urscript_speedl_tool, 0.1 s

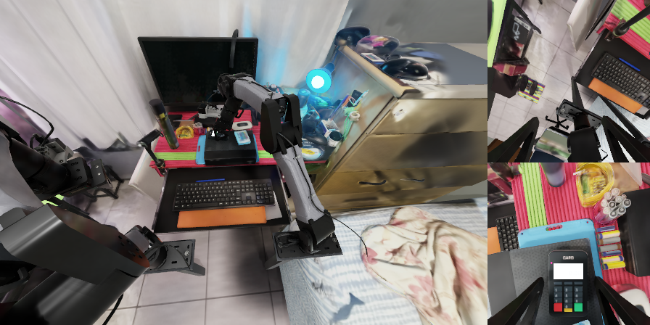R -93 488 540, -42 91 -2, 9 6 99, 76. L -365 364 172, -10 99 14, 82 0 57, 92. Camera 570, 3 79 61, 100 -4 0

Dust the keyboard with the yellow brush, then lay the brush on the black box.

speedl(in_tool([0.041, -0.094, -0.188, 0.12, -0.05, 0.06]), a=5) # right
rq_move(42) # right
speedl(in_tool([0.000, 0.000, 0.000, 0.00, 0.00, 0.00]), a=5) # left
rq_move(0) # left
